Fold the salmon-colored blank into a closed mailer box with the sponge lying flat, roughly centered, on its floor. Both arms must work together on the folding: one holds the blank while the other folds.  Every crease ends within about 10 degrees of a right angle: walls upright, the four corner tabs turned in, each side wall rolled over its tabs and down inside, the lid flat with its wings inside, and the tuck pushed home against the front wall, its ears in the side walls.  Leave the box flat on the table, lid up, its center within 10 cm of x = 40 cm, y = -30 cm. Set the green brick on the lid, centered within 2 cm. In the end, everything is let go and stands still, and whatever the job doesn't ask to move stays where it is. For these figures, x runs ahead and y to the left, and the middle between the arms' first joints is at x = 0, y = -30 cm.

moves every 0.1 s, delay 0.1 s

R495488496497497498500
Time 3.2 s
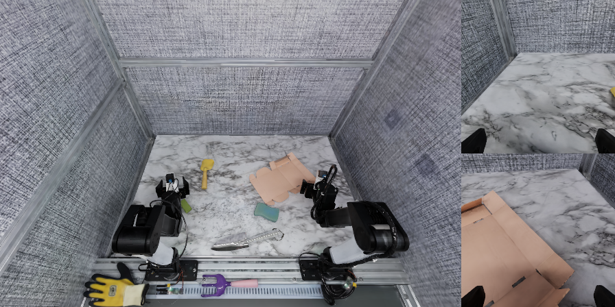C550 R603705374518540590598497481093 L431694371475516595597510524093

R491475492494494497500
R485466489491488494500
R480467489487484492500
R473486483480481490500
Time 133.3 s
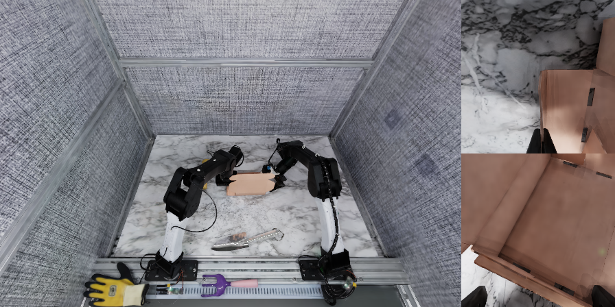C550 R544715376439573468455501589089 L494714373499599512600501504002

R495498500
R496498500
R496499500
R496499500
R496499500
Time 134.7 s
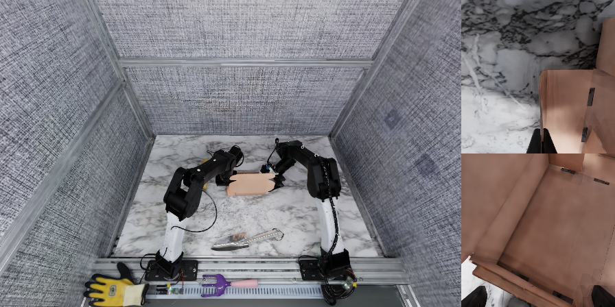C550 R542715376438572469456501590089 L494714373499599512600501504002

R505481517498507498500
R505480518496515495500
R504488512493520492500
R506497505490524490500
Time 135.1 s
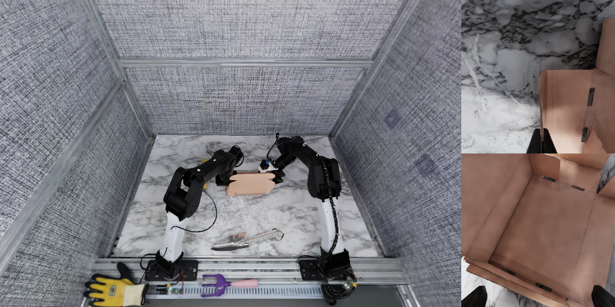C550 R542709379437573474464503593089 L494714373499599512600501504002

R506497508492526489500
R506496512494527489500
R506496514495528488500
R506498515495528487500
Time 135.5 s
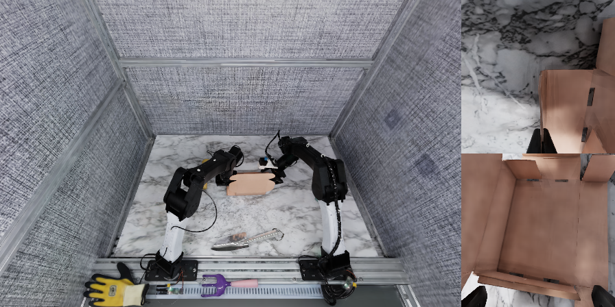C550 R543706379437576482489514598089 L494714373499599512600501504002

R506499516495528487500
R504499515495528487486
R504499515496528487486
R503498515496528487481
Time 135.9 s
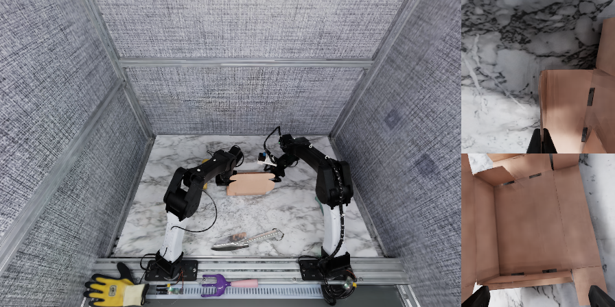C550 R543704381442581492516522596077 L494714373499599512600501504002

R503497515496528487488
R502497515496529487482
R502498514496529487488
R502498513497529487483
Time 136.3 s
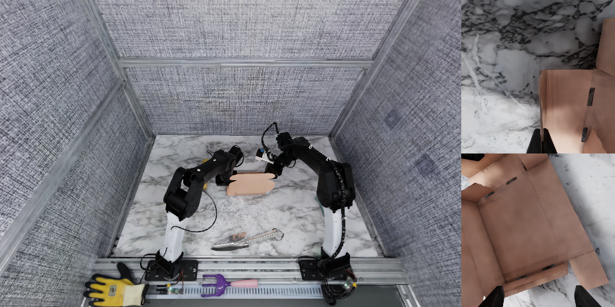C550 R542702382450587499542525587054 L494714373499599512600501504002

R501497513497529487488
R501497514498529487482
R500496515498529487488
R499493516499529487483
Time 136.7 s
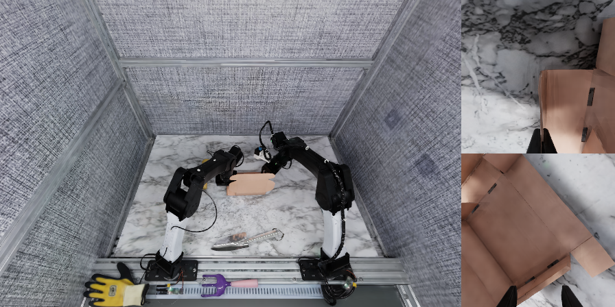C550 R540702381461592503565526571032 L494714373499599512600501504002

R499491516500529487489
R499495514499529487483
R500500511497530487488
R501505510497530486483
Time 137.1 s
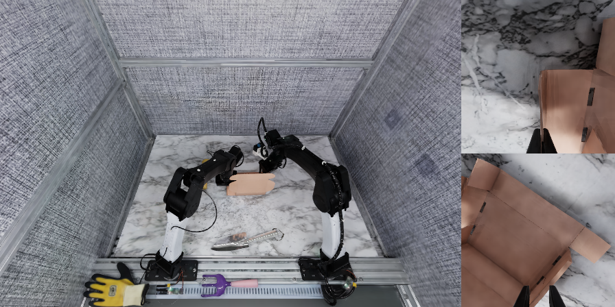C550 R538697382471595509583521552011 L494714373499599512600501504002

R502511509496530486490
R503518506494530485500
R504520505494530485500
R505520504495528486500
